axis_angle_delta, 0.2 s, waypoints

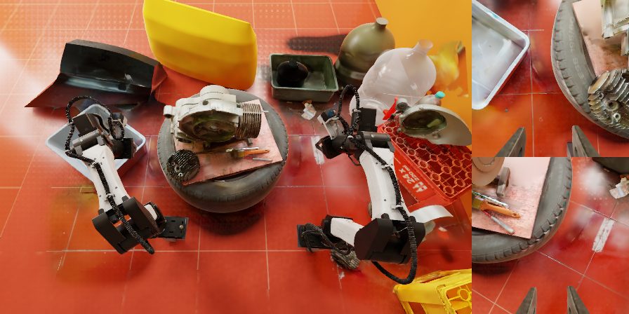R 282 -260 421, 46 35 -82, 52 -85 -7, 28. L 227 417 408, 49 1 -87, 5 -100 2, 42. Camera -177 8 1176, 46 3 -89, 7 -100 0

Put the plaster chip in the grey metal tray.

right position: 0.9 4.0 -1.3; rotation: 0.26 -0.48 0.84 16.8; gripper: 2.7
left position: -0.1 1.8 -2.2; rotation: 0.22 -0.85 -0.47 7.3; gripper: 3.2
